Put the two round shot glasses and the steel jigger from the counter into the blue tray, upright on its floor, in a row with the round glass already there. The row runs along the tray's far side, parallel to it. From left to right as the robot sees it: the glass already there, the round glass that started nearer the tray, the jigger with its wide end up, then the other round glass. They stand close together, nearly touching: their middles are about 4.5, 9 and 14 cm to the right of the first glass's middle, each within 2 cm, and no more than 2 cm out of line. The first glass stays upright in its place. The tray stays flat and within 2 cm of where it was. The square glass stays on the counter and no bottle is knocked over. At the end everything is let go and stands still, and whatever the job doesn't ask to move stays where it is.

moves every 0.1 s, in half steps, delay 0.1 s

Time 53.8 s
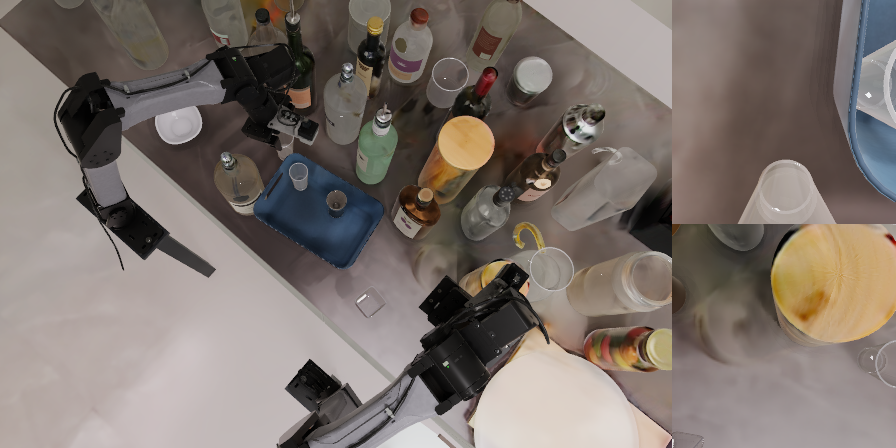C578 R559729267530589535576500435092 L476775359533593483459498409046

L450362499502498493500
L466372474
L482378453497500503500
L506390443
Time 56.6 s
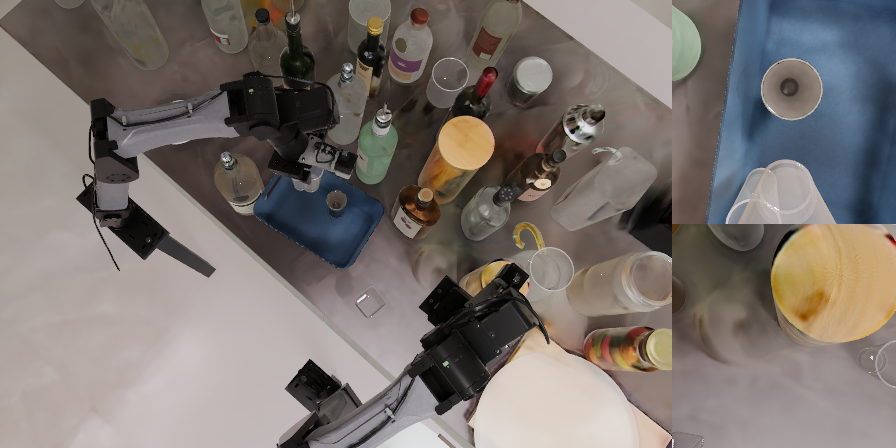C578 R559729267530589535576500435092 L494751332533594487465499406046

L511488503500500494500
L507494502
hold
hold
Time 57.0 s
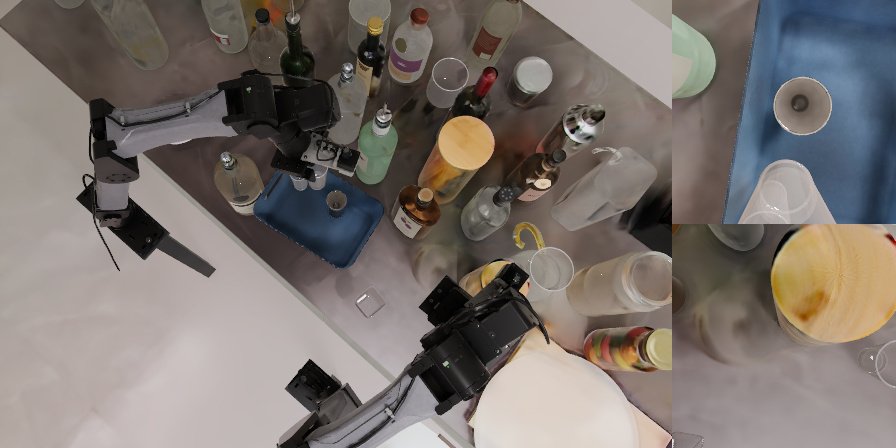C578 R559729267530589535576500435092 L496749332536592488465501406046

L498502501
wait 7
L496502499
L496518499
L495536497
L497546497
L499536496
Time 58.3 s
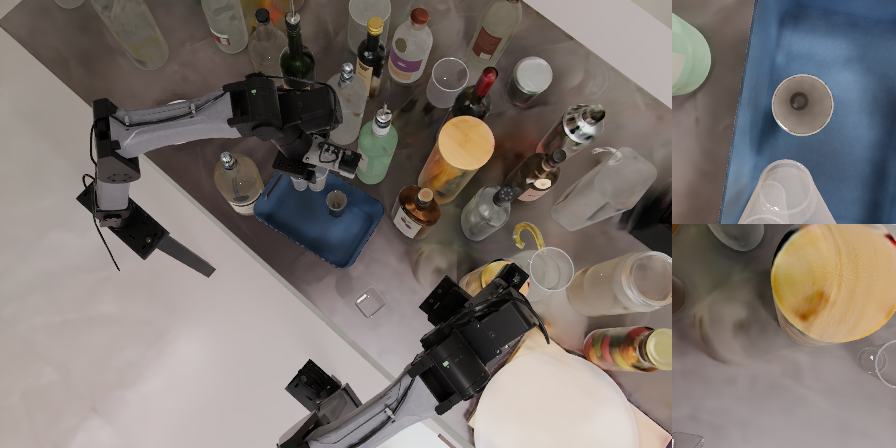C578 R559729267530589535576500435092 L496753332533593487465499406046

L504512499501500489500
L506502498503500487500
L502496499503500487500
L501492498503500487500
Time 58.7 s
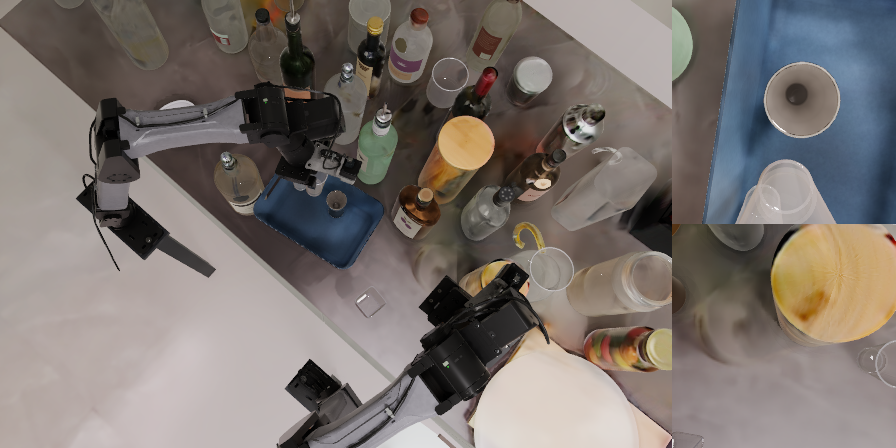C578 R559729267530589535576500435092 L496761332531594487465498406046

L499492498503500487500
L499496498501500489500
L499498496501500489500
L499498496501500489500
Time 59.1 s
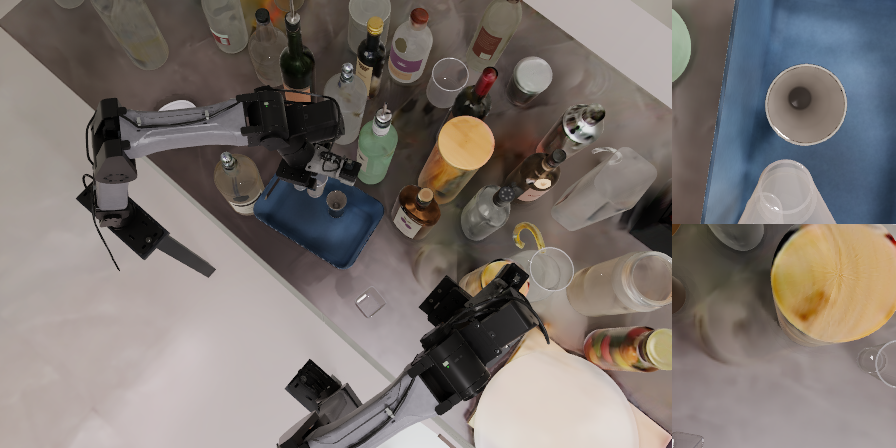C578 R559729267530589535576500435092 L496764333532594487465498406046

L497498497501500489500
L499496496501500489500
L499494496501500487500
L499494496501500487500
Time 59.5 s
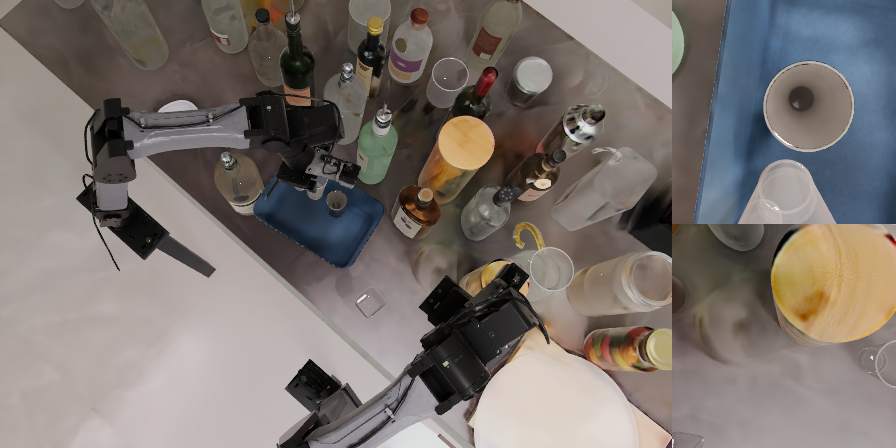C578 R559729267530589535576500435092 L496768333531594487465498406046

L499496496501500489500
L501496496501500489500
L501498496501500489500
L499500496501500489500
